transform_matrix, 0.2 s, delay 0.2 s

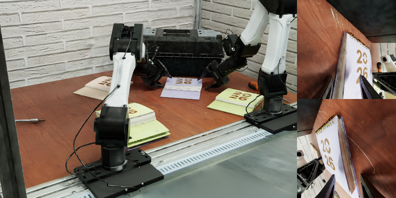R 326 -281 29, 61 42 -67, -58 -33 -74, 46. L 435 -165 29, 8 -81 -58, -30 -57 76, 46. Camera -753 683 563, 77 -50 -39, -54 -84 1
right matrix: 0.530 -0.584 0.615 0.326 -0.847 -0.329 0.417 -0.281 -0.041 -0.742 -0.669 0.029; gripper: 0.046
left matrix: 0.950 -0.304 0.076 0.435 -0.118 -0.572 -0.812 -0.165 0.290 0.762 -0.579 0.029; gripper: 0.046

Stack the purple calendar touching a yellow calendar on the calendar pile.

right matrix: 0.499 -0.627 0.598 0.329 -0.865 -0.321 0.385 -0.278 -0.049 -0.710 -0.703 0.014; gripper: 0.045
left matrix: 0.958 -0.276 0.074 0.423 -0.115 -0.611 -0.783 -0.167 0.261 0.742 -0.617 0.011; gripper: 0.045
